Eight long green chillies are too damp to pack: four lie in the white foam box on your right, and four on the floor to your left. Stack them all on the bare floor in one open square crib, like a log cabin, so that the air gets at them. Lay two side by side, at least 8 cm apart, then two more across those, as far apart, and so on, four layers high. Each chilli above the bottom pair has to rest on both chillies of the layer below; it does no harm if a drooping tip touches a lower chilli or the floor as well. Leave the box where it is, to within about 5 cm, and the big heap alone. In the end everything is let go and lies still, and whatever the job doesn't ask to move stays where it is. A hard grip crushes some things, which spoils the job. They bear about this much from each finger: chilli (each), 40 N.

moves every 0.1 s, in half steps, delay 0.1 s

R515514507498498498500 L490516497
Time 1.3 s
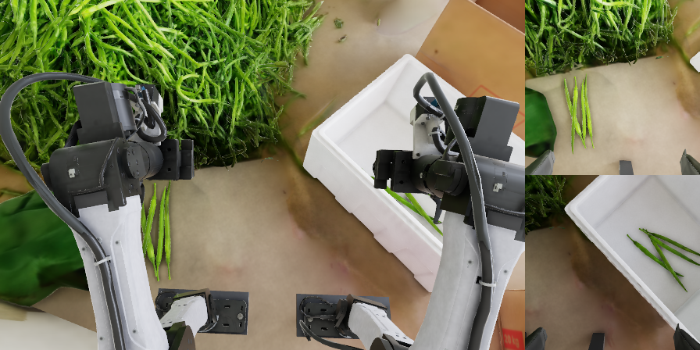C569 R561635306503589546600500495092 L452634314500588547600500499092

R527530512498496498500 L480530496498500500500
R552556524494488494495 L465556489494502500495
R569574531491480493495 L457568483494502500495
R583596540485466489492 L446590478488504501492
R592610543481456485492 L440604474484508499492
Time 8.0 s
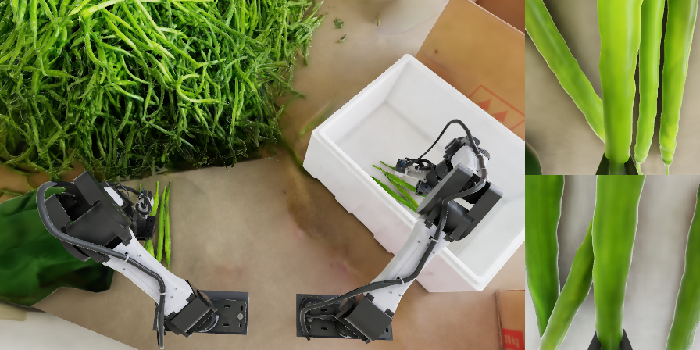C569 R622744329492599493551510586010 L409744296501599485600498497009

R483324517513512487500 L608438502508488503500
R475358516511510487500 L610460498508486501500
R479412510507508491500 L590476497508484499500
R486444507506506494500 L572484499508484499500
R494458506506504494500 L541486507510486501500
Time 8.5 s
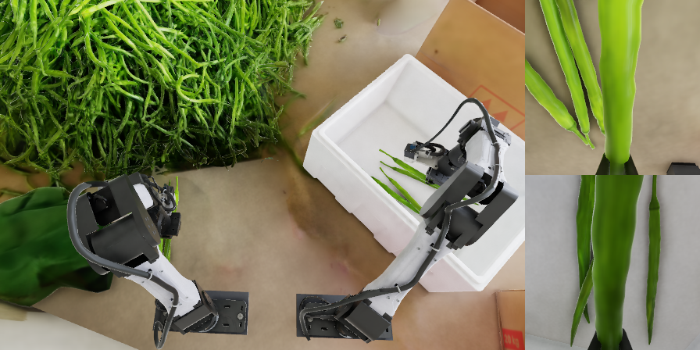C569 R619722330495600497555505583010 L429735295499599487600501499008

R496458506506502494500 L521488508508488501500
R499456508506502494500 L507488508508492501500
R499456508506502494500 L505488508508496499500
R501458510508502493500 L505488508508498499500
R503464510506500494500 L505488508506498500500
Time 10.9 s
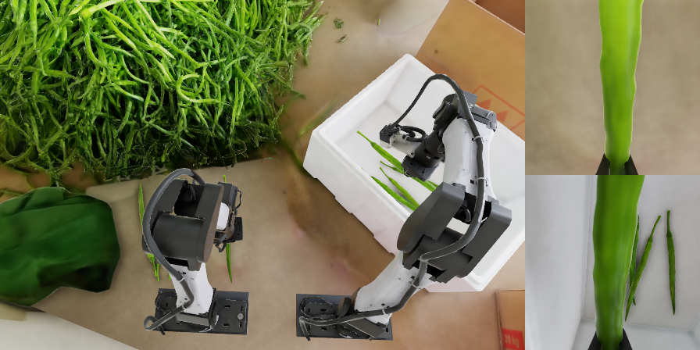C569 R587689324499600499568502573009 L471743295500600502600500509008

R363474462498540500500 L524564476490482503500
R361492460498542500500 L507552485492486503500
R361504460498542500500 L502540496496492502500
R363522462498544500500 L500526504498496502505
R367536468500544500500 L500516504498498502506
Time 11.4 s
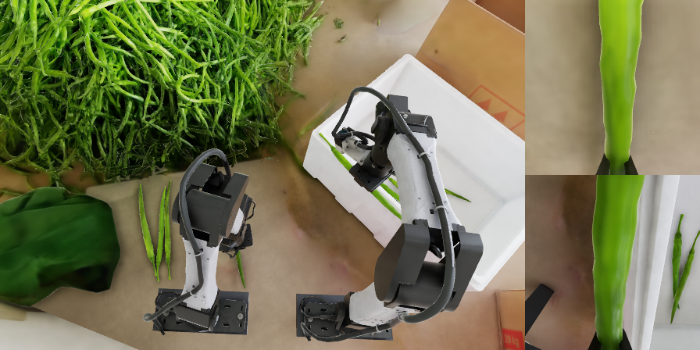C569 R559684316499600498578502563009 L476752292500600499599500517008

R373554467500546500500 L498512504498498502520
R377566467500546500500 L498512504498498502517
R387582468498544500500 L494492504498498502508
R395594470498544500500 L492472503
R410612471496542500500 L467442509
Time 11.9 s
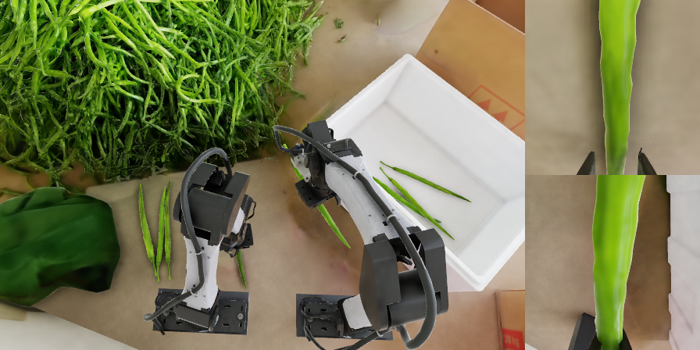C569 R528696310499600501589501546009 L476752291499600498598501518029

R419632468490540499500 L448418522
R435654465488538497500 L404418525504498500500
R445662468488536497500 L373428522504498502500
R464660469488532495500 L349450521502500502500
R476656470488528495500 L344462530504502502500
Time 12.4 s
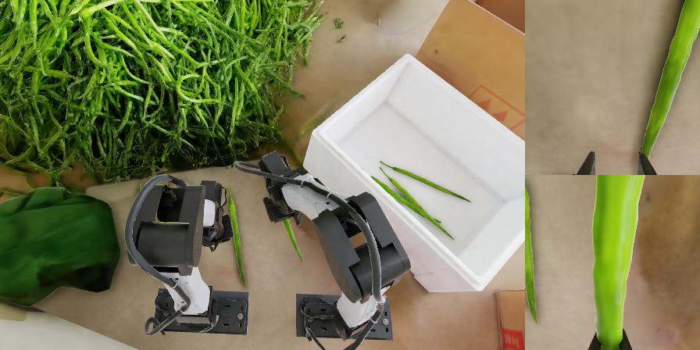C569 R510723307498600503596502530009 L460738294501600497596500528029

R490640473490522495500 L337474540504506504500
R498626474490518495500 L334484539504506504500
R504604478492512495500 L334502533500506502500
R507590481492508495500 L337516518496506500500
R507570485494504496500 L353528515496506500500
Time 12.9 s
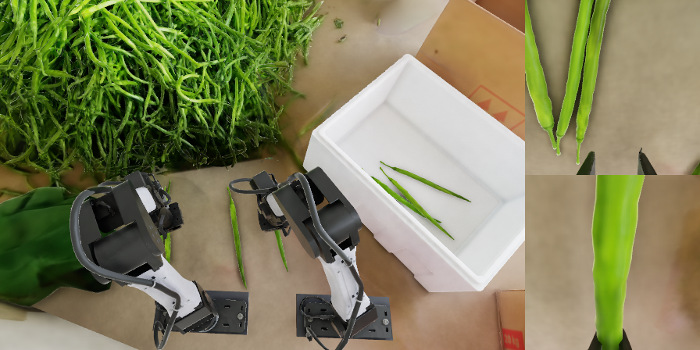C569 R506747304499600500598501519009 L426733301500600500593500537030

R505556490 L367534514498508500500
R502536496498500498505 L402542507496508500500
R502526496498500498505 L430548501496508500500
R500520498498500498519 L463536495494508498500
R500520498498500498517 L481522491496506498500
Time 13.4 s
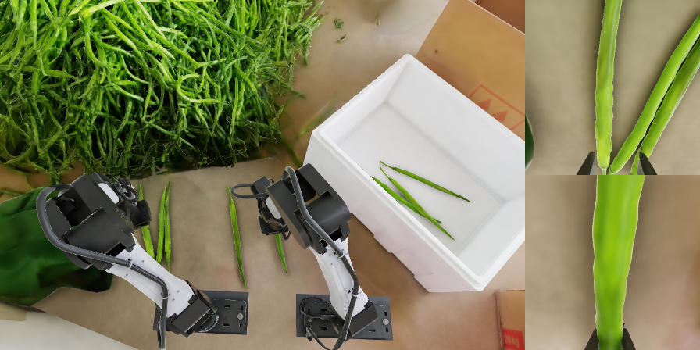C569 R507753303500600499598501518017 L404740305501600500593500537030

R502520498498500498508 L486510495
R502520498 L488508495
R502514500 L486508495
R500508502 L486508495
R498482506 L489508493
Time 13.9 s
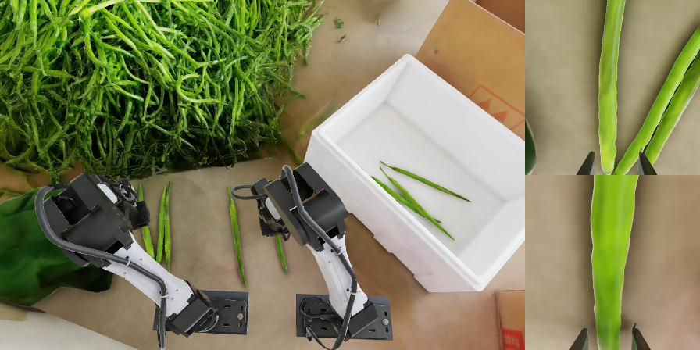C569 R507755302500600497598500518030 L403741305501600499594500535030

R500458502 L498506494
R502418504 L500504496
R501378514506498504500
R508344525510492505500
R524332520508488503500
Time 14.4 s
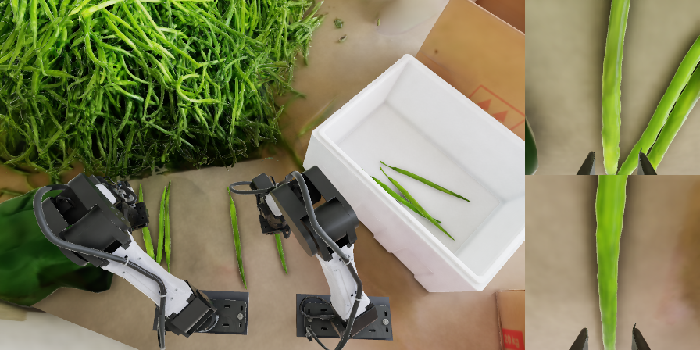C569 R508743301502600495598499518030 L403742304501600499594499535030

R542332521508482503500
R553332536510480503500
R568336547512476505500
R582342550514470505500
R602358548512466503500
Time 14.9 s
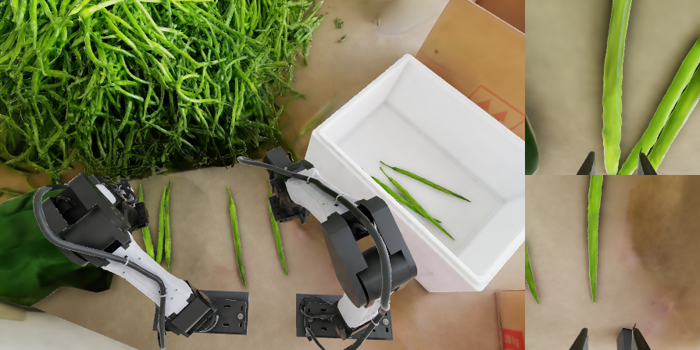C569 R517711304502600494596500526030 L402742304501600498594500535030

R616368547512462501500
R632388548512460501500
R642402547512456499500
R652422545510454499500
R658438542508452497500
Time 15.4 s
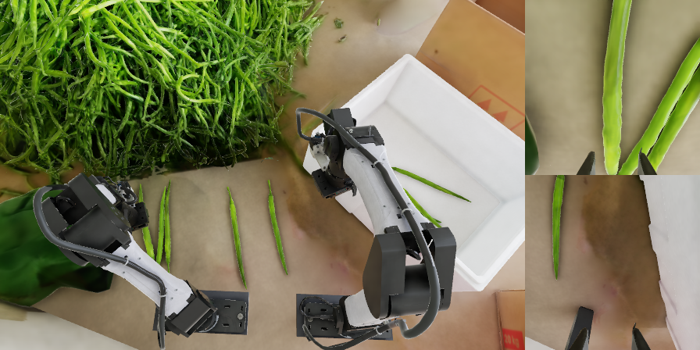C569 R543689314501600498592500540030 L402742304501600498594500535030

R661464540504450498500
R663490536500450496500
R661512534498450496500
R659520532498450496500
R655536532498452498500
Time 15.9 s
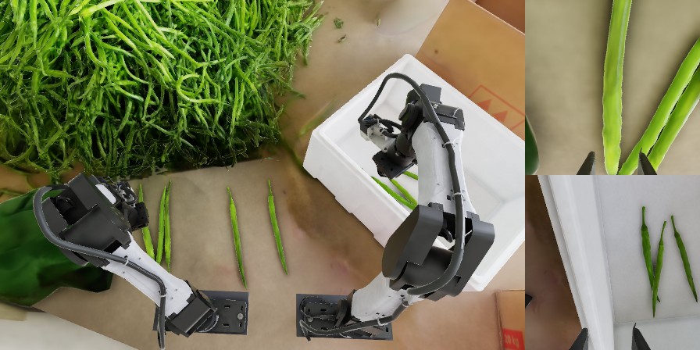C569 R577684325503600503581496558030 L402742304501600498594500535030

R653548531498454498500
R647564529498456498500
R643574531500458498500
R632590528500460498500
R626600527500464498500
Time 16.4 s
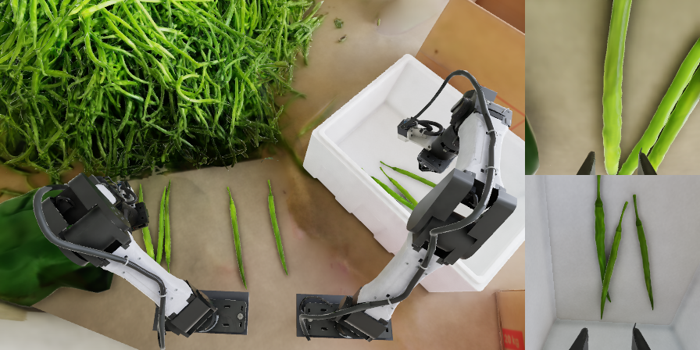C569 R608698333504600502566496575030 L402742304501600498594500535030

R610616520500466498500
R600628517500470500500
R573628507498476500500
R554626502500480500500
R532600496500484502500
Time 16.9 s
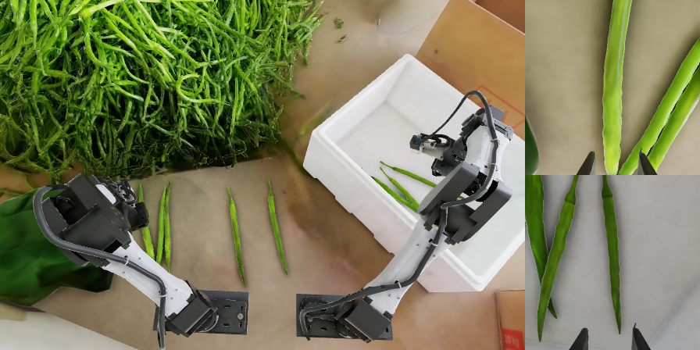C569 R627725339505600503553494585030 L402742304501600498594500535030

R520576495500490502500
R516538493500494502500
R514514493
R514500493
R514500493
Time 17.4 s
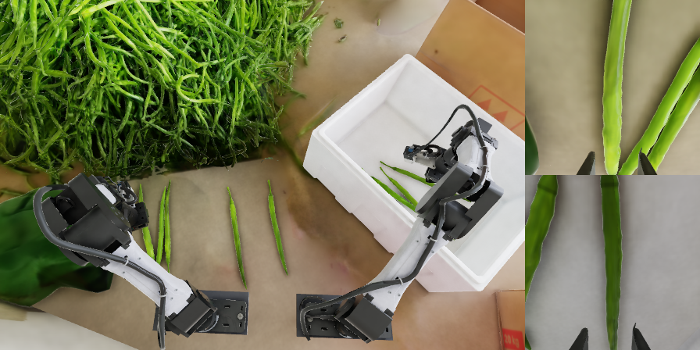C569 R629737339505600503549495587030 L402742304501600498594500535030

R514500493
R513500491
R509504489
R501506492
R496504496
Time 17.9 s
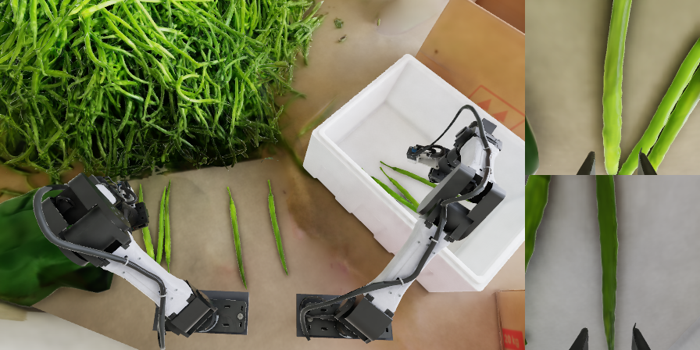C569 R631737339505600503549494587030 L402742304501600498594500535030

R494502500
R496500502
R496500502
hold
hold
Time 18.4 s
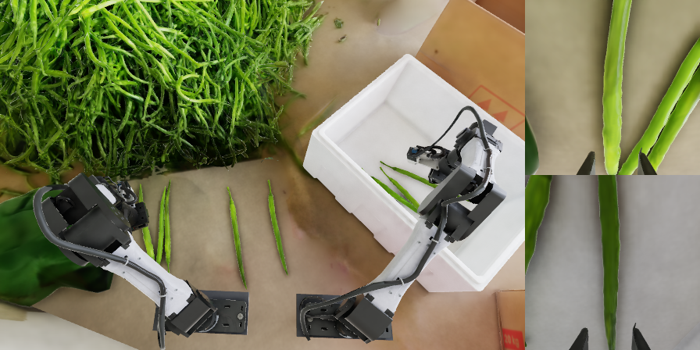C569 R631737339504600504548494587030 L402742304501600498594500535030

R498522502 L496520498
R500544502 L492540497
R500564502 L492556497
R500572502 L492558499500502502500
R502554504 L494544504
R504534506 L494532506
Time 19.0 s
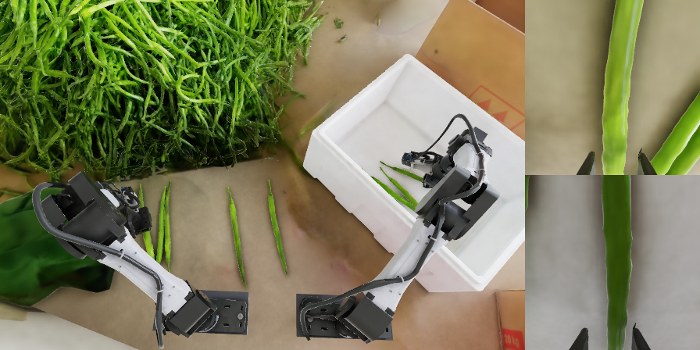C569 R630748338503600502548496587030 L402752303502600497594499535030

R505512510 L492520507
R502508506 L493514509
R500510502502500500495 L494508506
R500510502502500500495 L494504506
R498510500500500500492 L494500506502502502495
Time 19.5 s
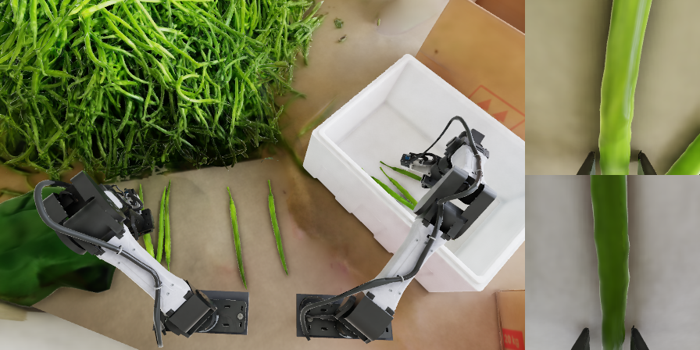C569 R631750339504600503548495587027 L402756302502600497594499535030

R498510498500500500492 L494500506502502502495
R498510498500500500492 L494500506502502502492
R498510498500500500492 L496500506502500502492
R496510496498500500493 L496500504502500502493
R496510494498500502495
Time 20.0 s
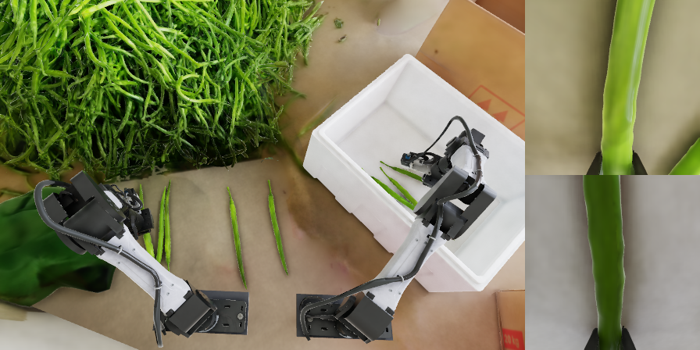C569 R632750339505600505548494587012 L402756303501600498594500534018

R496510494
R496510494
R496508494
R496508494
R496508494 L500500500500500500495
R496508496 L500500500500500500495
R496508496
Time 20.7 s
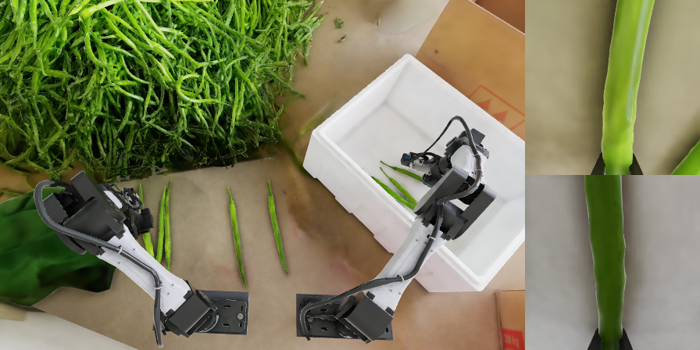C569 R632750339505600504548494587010 L401756303501600498594500534013

R496508496
R496508496
R496508496
R496486496
R494462494
R489418493 L504484500
R487376493 L506468500
R484332497502496498500 L522442502
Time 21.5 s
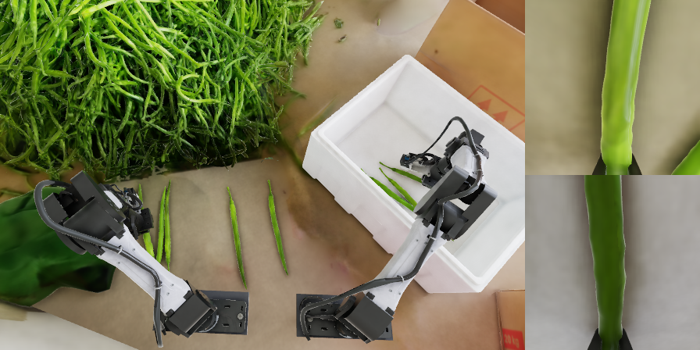C569 R629750337501600501548499587010 L401756303501600498594500534013

R497292518511494487500 L537416507
R508284531519492483500 L565402517502518504500
R508302531521494480500 L590402527504534504500
R504358526515494485500 L604424522502546502500
R500402520511496489500 L604442516502552502500
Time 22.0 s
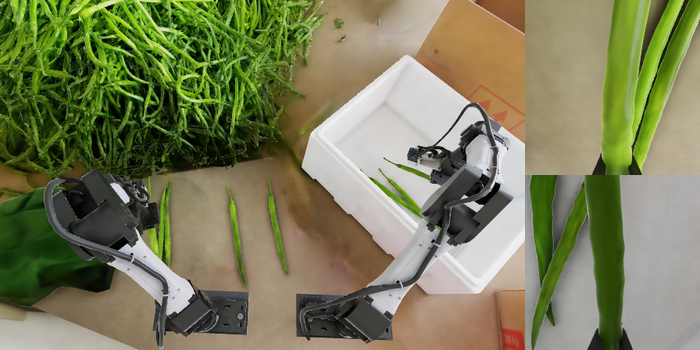C569 R626728334500600499547501588010 L412742305501600498597500523012

R502422520509496489500 L585460508500550500500
R504424520509496489500 L570468503500544500500
R504422522511496489500 L542476501500528500500
R504422522511496489500 L524480496500516500500
R506424524511496489500 L512482495500508502500
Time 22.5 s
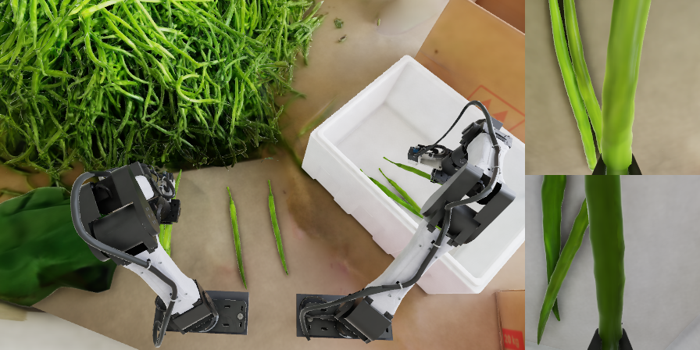C569 R625727333499600499547501588010 L426738308500600498600500496012

R509430519509498489500 L508484495
R511450513507500491500 L508484495
R513472509506500494500 L508484495
R510486505 L506486498
R508494503 L504492498
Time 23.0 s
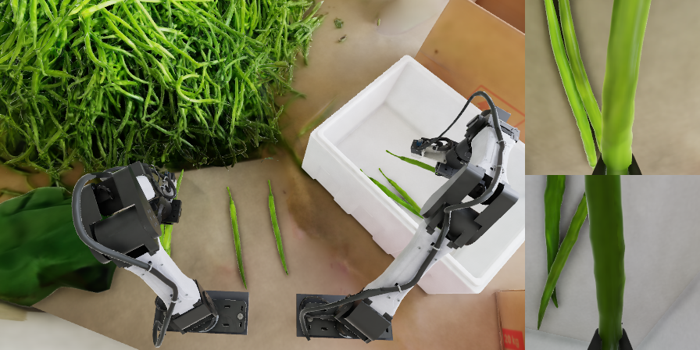C569 R625718336503600503545496589010 L427736308500600498600500494012

R508494503 L502498498
R506494504
R506496502
hold
hold
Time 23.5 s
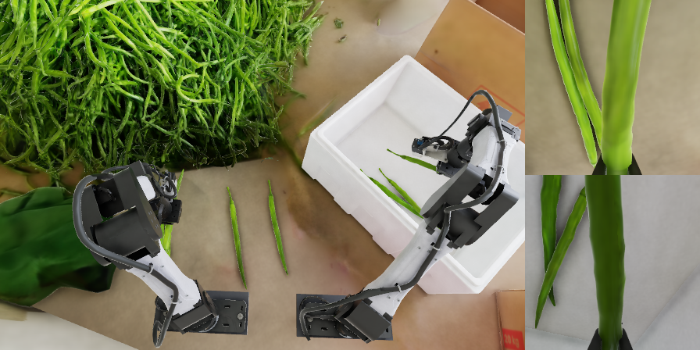C569 R626717336503600504545495589010 L427736307499600498600501494012

hold
R496490496 L522496502500514498500
R492478495 L542494505500528498500
R485464493500498500500 L577490512502556500500
R477458490 L600490519502576500500
R465454485498496502500 L620494521502592500500
R452454480494494502500 L624500523502600498500
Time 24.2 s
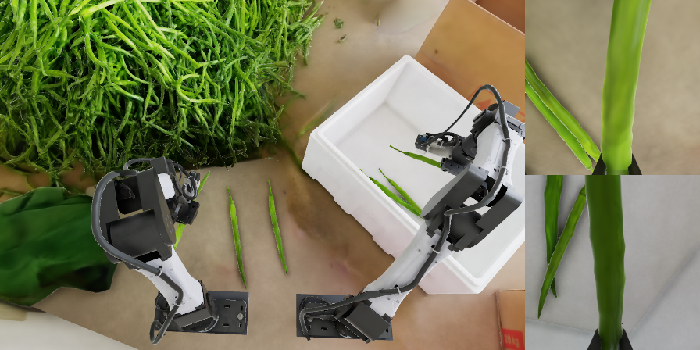C569 R626710336505600506545492589010 L441734308499600497593500463012

R440454474492492505500 L632508524502604498500
R436450475494490504500 L634516528502606498500
R430448471494490504500 L634530528502598500500
R427448469494490504500 L629544532502588500500
R419454466492490505500 L609556530502566498500
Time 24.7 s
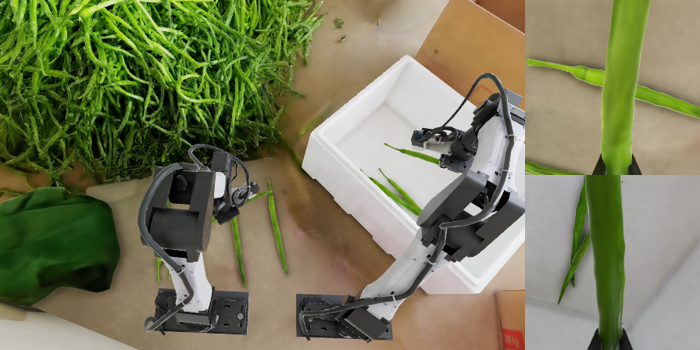C569 R616695333505600506540492591010 L470736311498600498546499411012

R413462464492490505500 L592562527500550498500
R409470461492490505500 L564564523500528500500
R409474459492490505500 L548566520500512500500
R406478457492492505500 L525554516
R404484457490494505500 L513546511
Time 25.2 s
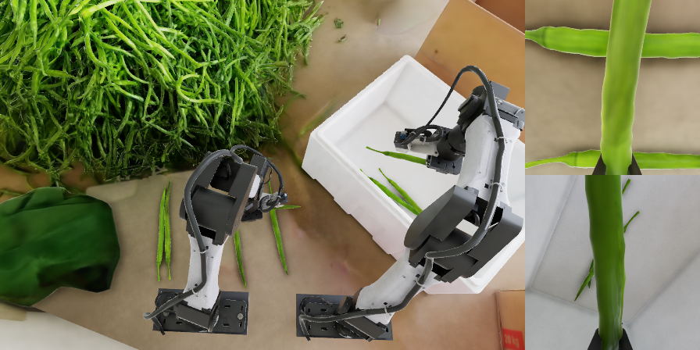C569 R599683328505600506531492595010 L486747314498600499519499402012

R402494455490494505500 L507530512
R402500455490494505500 L505522512
R402506453490494503500 L505516512502496498518
R402508453490494503500 L505516512502496498518
R402516451490494503500 L503496508500496498509
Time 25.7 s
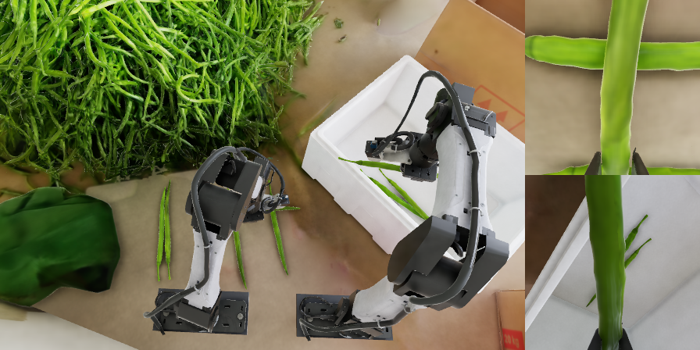C569 R580676321505600506522493597010 L487750314498600499518500402025

R404522451488496505500 L498478504
R404528451488496505500 L477448494500490498500
R404532453488498503500 L461420489504482498500
R404536451488498503500 L425412470508456497500
R408540453490498503500 L396424450506430498500
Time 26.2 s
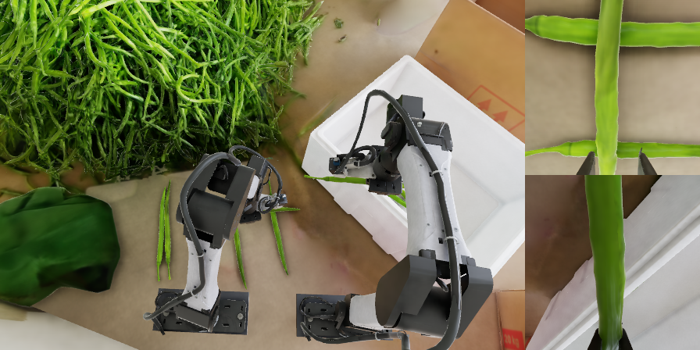C569 R559676313504600504513495599010 L483742312497600499523499403030

R412546454492498501500 L380452431500410498500
R412550456492498501500 L384468431500400498500
R412554454490498501500 L393484432500396498500
R414556454490500501500 L397490434500392498500
R400574447488498499500 L397498436500392500500
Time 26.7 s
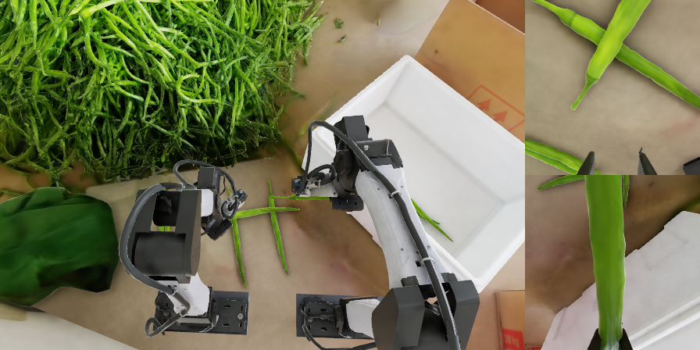C569 R540682306503600504504496600010 L460732298498600498573500432030

R385588440488496499500 L397502440502392500500
R381608435488496499500 L391510434504394500500
R387620432486500497500 L384518431504396500500
R399638431484502495500 L390526430502412500500
R411652431481502493500 L403534433500430498500
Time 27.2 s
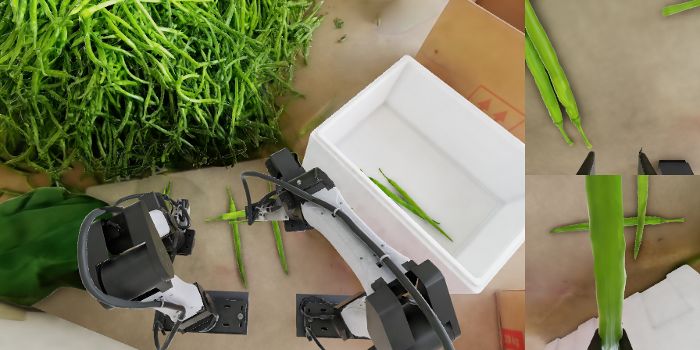C569 R513696299500600508491492599010 L435734285499600499600501498030

R429662433481502491500 L435546443496458496500
R443668434481502489500 L457548459498480496500
R465668438481502489500 L479532482
R482662441481502489500 L489516491
R500646448483504489500 L494508498
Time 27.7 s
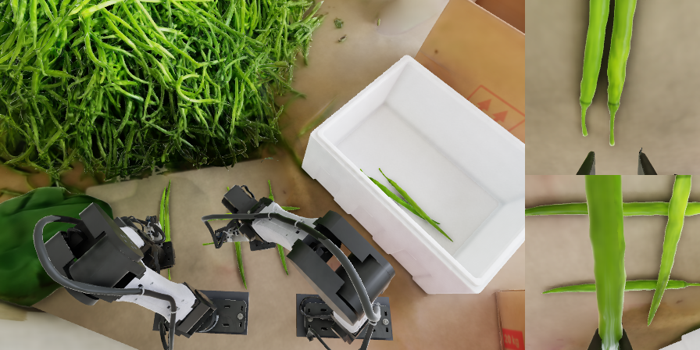C569 R494725293499600507485493599010 L424741277500600498597501524030

R510634449483502489500 L492506501
R520614452483502489500 L494506500
R525602454483504489500 L496504500
R525580458485504491500 L494502504
R523564460487504491500 L496500504
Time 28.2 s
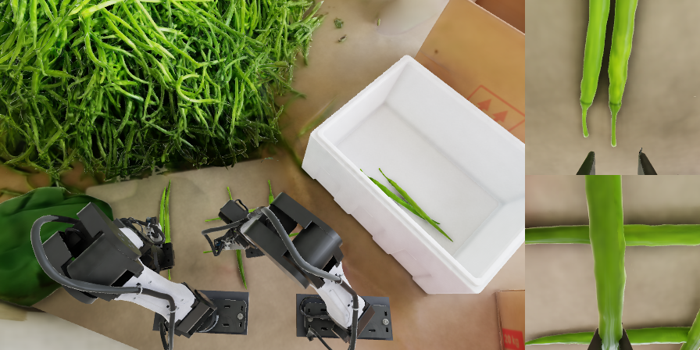C569 R491745291501600504485496599010 L423742276500600497597501523030

R519546464487502493504 L498500504
R520536466487502493500
R518530471490502495500
R516528473490502495500
R518528471490502495500
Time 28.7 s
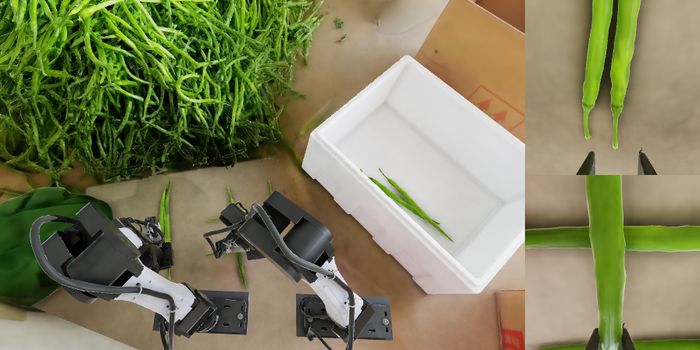C569 R492748290502600503485497599013 L423742277500600498597501523030

R518528471490502495500
R514524475492502497517
R511514481494502496517
R509508485496502498508
R509506489
